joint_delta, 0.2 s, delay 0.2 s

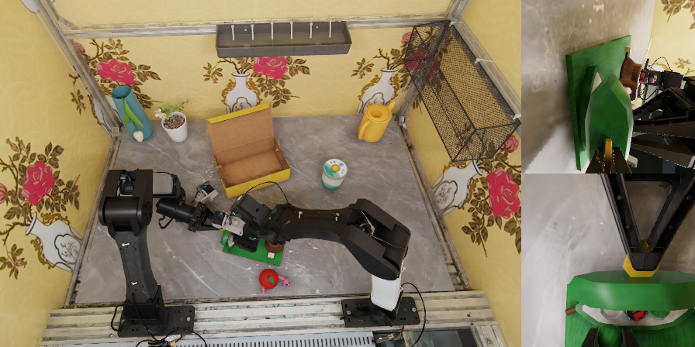R joints 57 108 65 -16 -9 -14, 221 86 47, 15 51 -85, 96 -28 0, 16. L joints -2 125 66 -66 65 38, 262 143 44, -27 -90 -34, -10 -33 94, 4. Camera -122 11 919, 55 0 -84, -3 -100 -2

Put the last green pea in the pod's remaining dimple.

R504526509529503511495 L500500500500500500496
